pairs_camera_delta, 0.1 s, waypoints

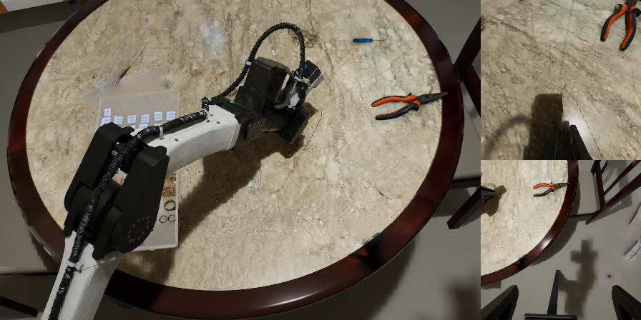R 378 -27 441, 10 1 100, 99 -3 -10, 94. L 130 -95 848, 63 -10 77, 64 63 -44, 12. Camera 727, -9 -50 -86

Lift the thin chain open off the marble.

L: position x=+1 y=+0 z=+1 rotation rx=-0.4 ry=+0.1 rz=-0.3 grip=-1
